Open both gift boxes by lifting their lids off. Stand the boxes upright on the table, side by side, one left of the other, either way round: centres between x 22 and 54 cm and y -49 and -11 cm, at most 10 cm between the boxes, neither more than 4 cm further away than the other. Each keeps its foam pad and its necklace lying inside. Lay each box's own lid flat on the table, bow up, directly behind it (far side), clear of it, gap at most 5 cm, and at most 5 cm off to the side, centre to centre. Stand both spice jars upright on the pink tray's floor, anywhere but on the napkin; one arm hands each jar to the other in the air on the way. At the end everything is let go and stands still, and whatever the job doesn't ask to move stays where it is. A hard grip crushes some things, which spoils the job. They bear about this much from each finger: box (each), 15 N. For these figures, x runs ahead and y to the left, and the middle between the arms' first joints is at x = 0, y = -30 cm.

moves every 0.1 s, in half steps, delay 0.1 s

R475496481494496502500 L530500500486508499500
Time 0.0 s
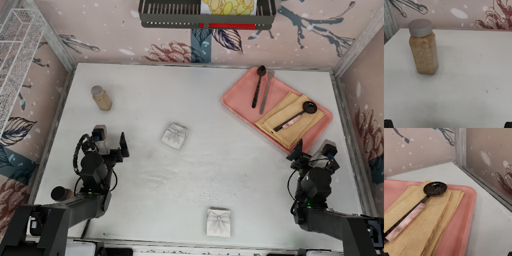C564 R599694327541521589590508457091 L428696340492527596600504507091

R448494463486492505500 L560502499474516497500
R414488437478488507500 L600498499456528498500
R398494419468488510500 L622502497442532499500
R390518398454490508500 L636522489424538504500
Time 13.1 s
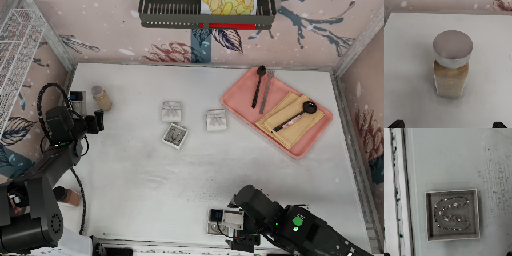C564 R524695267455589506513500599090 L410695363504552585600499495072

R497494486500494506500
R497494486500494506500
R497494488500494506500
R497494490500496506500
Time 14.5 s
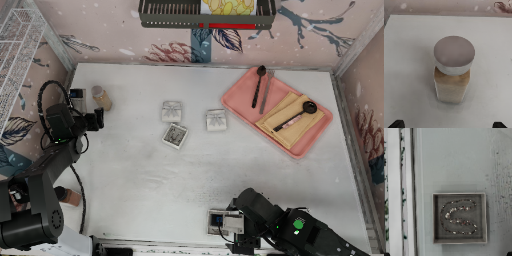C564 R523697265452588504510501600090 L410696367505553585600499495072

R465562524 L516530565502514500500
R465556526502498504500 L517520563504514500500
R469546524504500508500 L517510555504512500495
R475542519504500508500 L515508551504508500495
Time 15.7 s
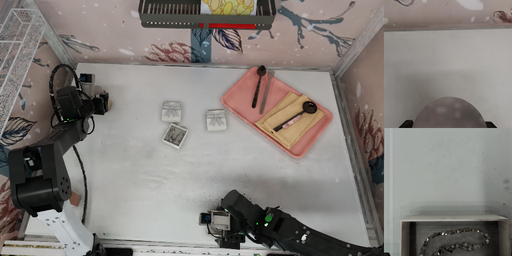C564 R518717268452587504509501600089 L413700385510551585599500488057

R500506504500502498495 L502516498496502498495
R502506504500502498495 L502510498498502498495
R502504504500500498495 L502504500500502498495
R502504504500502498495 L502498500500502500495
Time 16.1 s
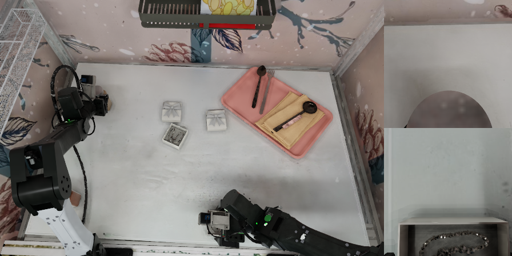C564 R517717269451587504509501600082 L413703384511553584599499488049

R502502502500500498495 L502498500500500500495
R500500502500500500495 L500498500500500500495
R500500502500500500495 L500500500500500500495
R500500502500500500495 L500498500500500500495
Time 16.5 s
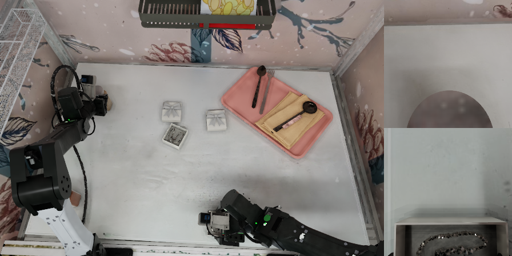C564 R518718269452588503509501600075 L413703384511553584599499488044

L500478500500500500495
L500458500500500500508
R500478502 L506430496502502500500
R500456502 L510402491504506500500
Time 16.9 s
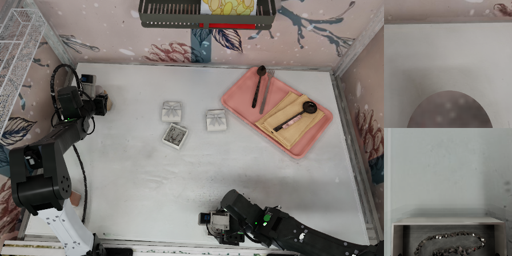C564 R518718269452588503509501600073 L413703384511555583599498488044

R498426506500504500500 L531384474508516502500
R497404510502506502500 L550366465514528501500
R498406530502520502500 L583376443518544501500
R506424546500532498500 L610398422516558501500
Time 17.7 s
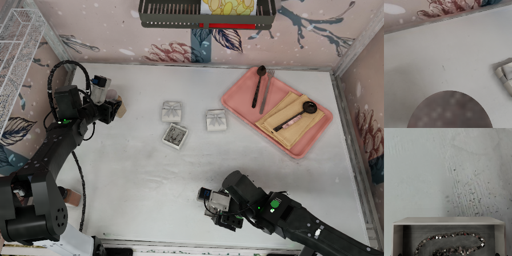C564 R517701284456588516538502593072 L438687364545557569585495448044

R498490650504598500500 L638454380514576497500
R497484660508602504500 L632456383514574495500
R497480662510602503500 L613462396512566495500
R499480662510604503500 L595466405510558495500
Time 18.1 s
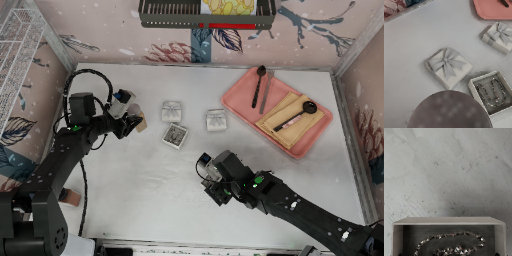C564 R516703306470590532575501566072 L459684348568555549561496421044

R501484658510604503500 L558472433508538496500
R506488652510604501500 L530472456508522496500
R515504627508594500500 L513470475510512495500
R520516607506584498500 L507470484510508495500
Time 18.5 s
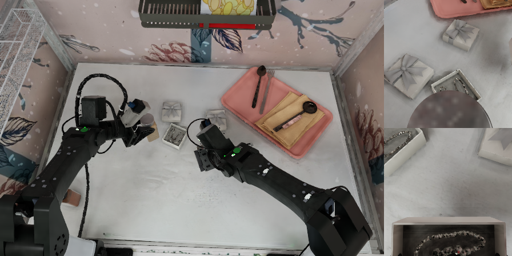C564 R513703327485589544595501531072 L466684342574555539549495413044

R526534571504564496500 L507470486510508493500
R525544551504548496500 L507468486510506493500
R521546527504532496500 L505472488508506494500
R515542519508522496500 L504484492506504496500
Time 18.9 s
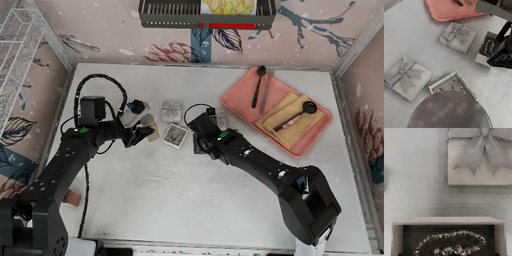C564 R515710338498589545600500503072 L466681341575553539547497412044

R507520518510514497500 L502496498
R507506516510510497500 L498504500
R509502512508508498500 L498502502
R509500510508508496500 L498502504
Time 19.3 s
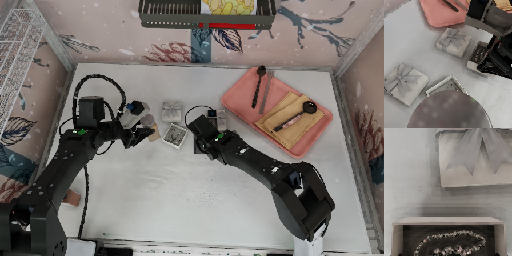C564 R515714339500589545600501499072 L467680340577552538546498411044

R510502507506508496500 L498502504
R512502507506508496500 L498502504
R510504505504506496500 L498502502
R508504504504504496500
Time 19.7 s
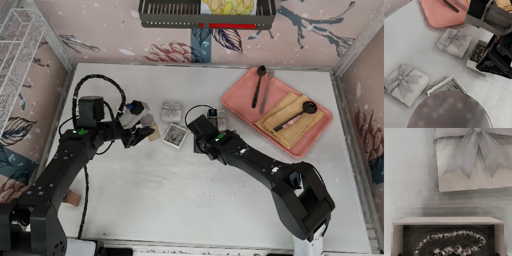C564 R515714340501588547600501497072 L467680340577551539546498411044

R504502502
hold
hold
hold
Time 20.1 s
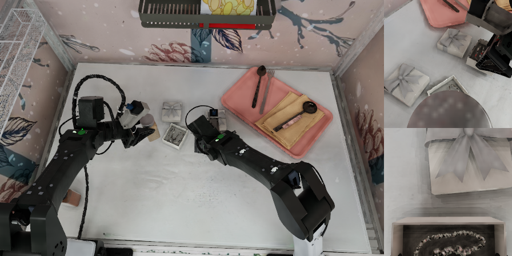C564 R516714340503587549600499495072 L467680340577551539546498411044

hold
R498508498
R498516500
R498522500
R498526500
R498516500
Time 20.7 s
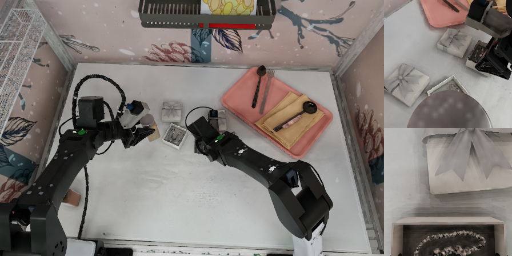C564 R517717340504588548600498495072 L467680340577551539546498411044

R498506502
R498498502500500502518
R498496502500500502519
R498496500500500500511
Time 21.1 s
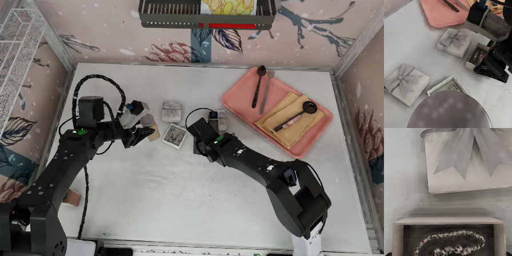C564 R516718340503588548600499495085 L467680340577551539546498411044

R496496500
R498476500
R500456500
R500428500
R496398502
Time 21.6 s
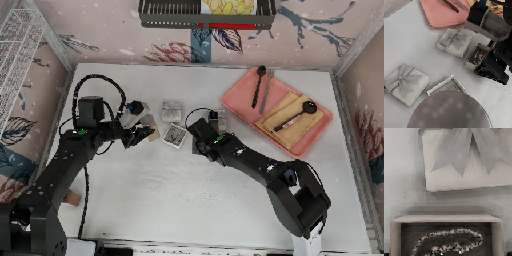C564 R517717340504588547600498495090 L467680340577551539546498411044

R496380500506492504500
R500372492510484503500
R499384480514468505500
R497402474518454503500
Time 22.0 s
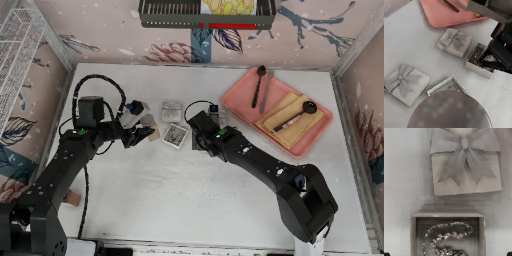C564 R517703340502586550600498499090 L467680340577551539546498411044

R492430464522436505495 L521500483500510500500
R484448463527422509495 L544498464498522500500
R472450465531414514495 L575494434498540500500
R463440474535410522495 L599490411498554500500
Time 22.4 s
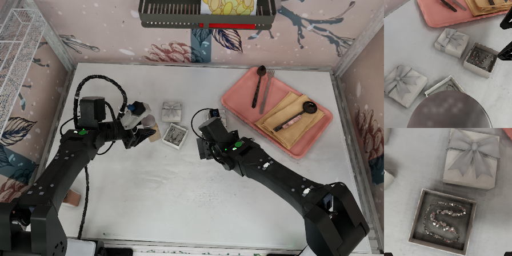C564 R519700333489584554597497524086 L469680338578552536543498410044

R457430478538408528495 L611482400500562498500
R455428476540404532495 L611472398502564496500
R452428469538402534495 L597472411502558494500
R452430463536402536495 L584480419498550494500
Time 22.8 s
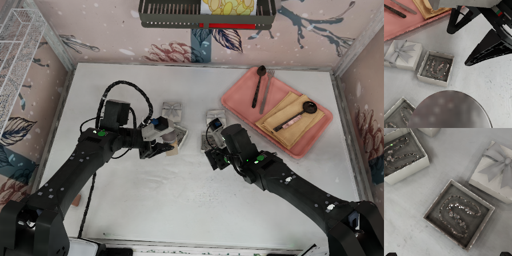C564 R518698328462576553581500558079 L486680324583554512515499401044

R451428455532400540495 L551486445496534494500
R453428448530400542500 L526488467496520494500
R457430442526402543500 L511484483496510494500
R458434436524404543500 L507484490498508494500
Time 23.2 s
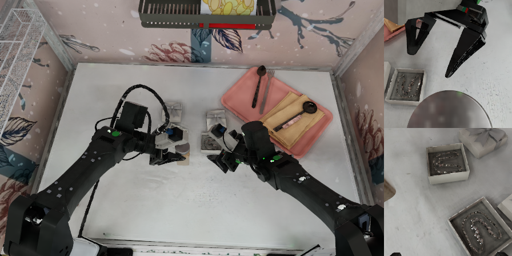C564 R516694325433564538552504585073 L493680317584554499500499400044

R463444438518412539500 L508482492498508494500
R469452444512422535500 L508482492498508494500
R476454455510444530500 L508484492496506494500
R482458463505462522500 L506492492496504496500
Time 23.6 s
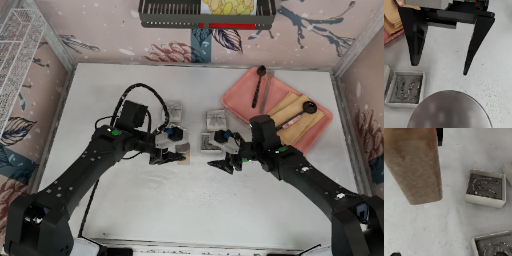C564 R513690320416552515519503598073 L494678317585553498498499400044

R486464471503474518500 L504498494
R489468481503482514500
R491470484503486512500
R493472488501488512500
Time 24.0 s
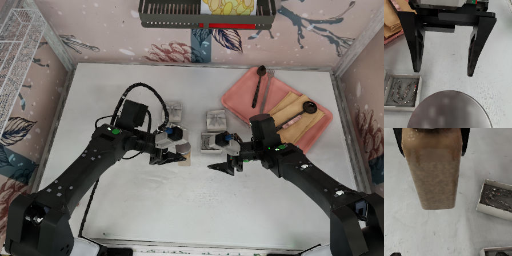C564 R512689317413548508510502600073 L494678316586552496496497400044

R493474490501490510500
R496480492500494508500
R498488494
R500494496
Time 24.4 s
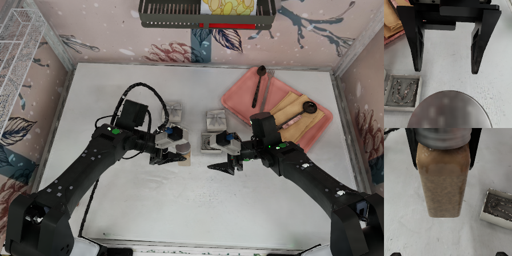C564 R511686316410544504505502600073 L494677316586552496496497400044

hold
hold
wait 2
R482500501 L500500502502500500504
R462500502
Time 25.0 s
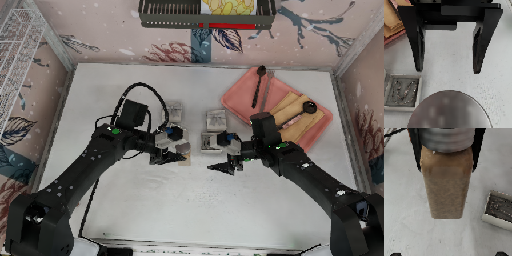C564 R511686315410544503505502600073 L494677316586552496496497400044

R438502503
R418506506
R415508515
R421510522502508496500
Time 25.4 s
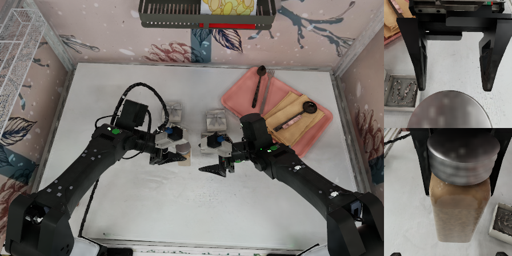C564 R500685314410543501502502600073 L494677316586552496496497400044

R437506523502510498500
R447506523502510498500
R465506522502508498500
R479510519502508498500
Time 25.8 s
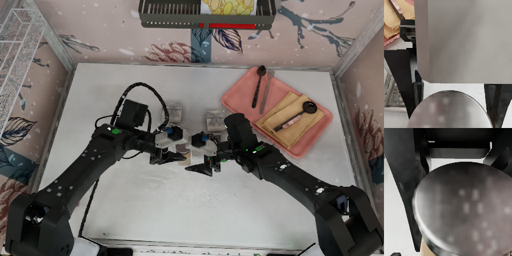C564 R493684315410543501503502600073 L494677316586551496496498400044

R487510515502506498500
R489512513502506496500
R491512511502504496500
R491512511
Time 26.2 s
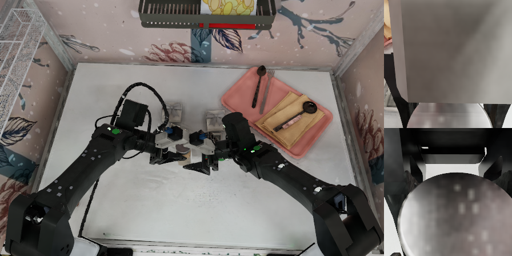C564 R492684316410543503504502600073 L494677316586551496496498400044

R490510509502504498465
R494508506500502498465
R496502504500502500481
R498500502500502500494
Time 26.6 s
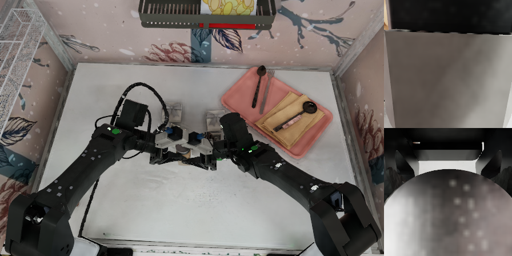C564 R491686316410544504505502600044 L494677316586551496496498400044

R498500502500502500494
R498500502500500500494
R498500502500500500504
hold
L500500498498498500528
L498500498498498500528
L498502496498500502517
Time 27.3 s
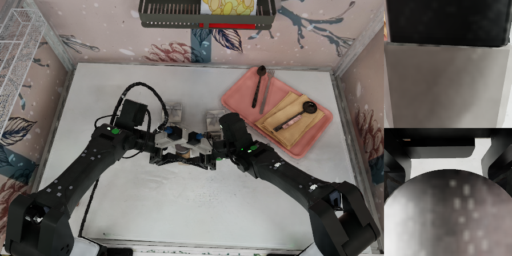C564 R491687317411545505506502600044 L494677317586551497496499400062

R500486496 L496502494
R514478497504498504500 L482492495
R530476498504500504500 L466482496
R551474513504512504500 L444470495498494500500
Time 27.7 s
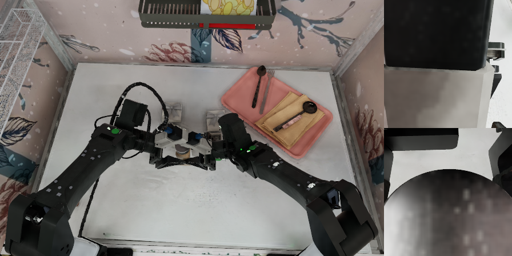C564 R491688317412546505507504600044 L493677316586552496496498400071

R568470526504522506500 L424464494500488500500
R583472552506542506500 L401468481500476502500
R586478577506558504500 L390480470500466502500
R585482600508574504500 L376504459496450504500
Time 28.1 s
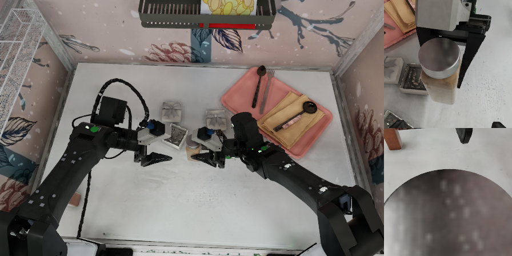C564 R500687322413546516520504598044 L481671317586551506507500400071

R586482616508584504500 L369520455492438504500
R589480625510592503500 L366530459490426507500
R593476633512596503500 L362534467490420509500
R600476637512600503500 L360538469488418509500
